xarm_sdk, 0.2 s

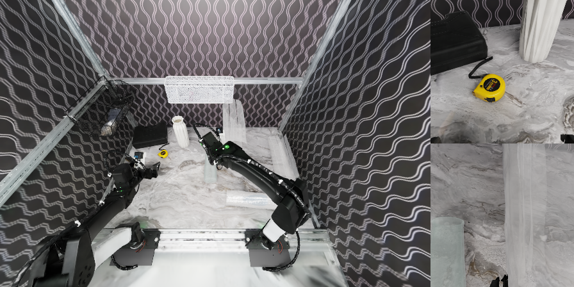R 364 -104 228, 71 -19 -68, -6 -98 20, 3. L 340 298 136, 91 -16 -39, -17 -99 0, 94. Camera -55 -60 800, 63 0 -78, 0 -100 0
right.set_servo_cartesian([364.4, -104.0, 228.1, 163.4, -44.6, 8.2])
right.set_gripper_position(30)
left.set_servo_cartesian([340.4, 298.5, 136.2, 179.3, -66.9, -9.2])
left.set_gripper_position(845)

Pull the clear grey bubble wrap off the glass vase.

right.set_servo_cartesian([376.2, -118.6, 201.6, 152.8, -38.1, 13.9])
right.set_gripper_position(0)
left.set_servo_cartesian([340.4, 298.5, 136.2, 179.1, -66.9, -9.1])
left.set_gripper_position(850)
